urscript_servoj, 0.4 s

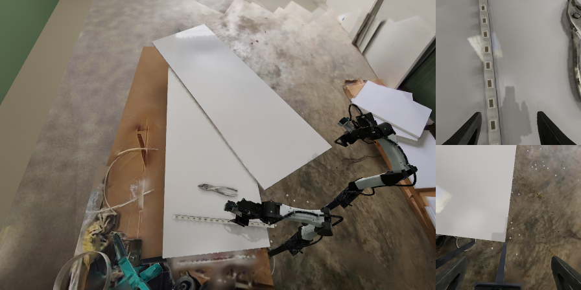R joints -12 76 98 -84 -7 -12, 272 -269 322, 48 2 -88, 4 -100 0, 94. L joints 44 90 88 -49 1 2, 308 519 256, 47 42 -78, 66 -75 0, 62. Camera 127 753 1402, 42 -31 -85, -59 -81 0
servoj([-0.2093, 1.3255, 1.7125, -1.4646, -0.1156, -0.2164]) # right
rq_move(0) # right
servoj([0.7603, 1.5790, 1.5379, -0.8495, 0.0248, 0.0362]) # left
rq_move(87) # left

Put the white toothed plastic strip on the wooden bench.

servoj([0.7867, 1.6291, 1.5670, -0.7688, -0.0112, -0.0197]) # left
rq_move(89) # left
